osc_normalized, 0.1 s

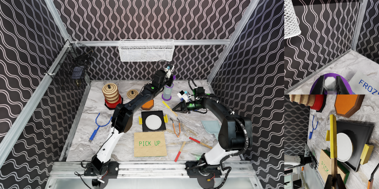R 319 -154 159, 9 84 -53, 21 -54 -82, 6. L 544 -150 262, 76 -63 -17, -64 -77 0, 18. Camera -124 53 879, 62 1 -78, 0 -100 -1

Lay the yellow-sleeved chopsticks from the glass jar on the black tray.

[-0.029, 0.043, -0.046, -0.030, -0.081, 0.075, 0.95, 0.000, 0.000, 0.000, 0.000, 0.000, 0.000, 0.70]
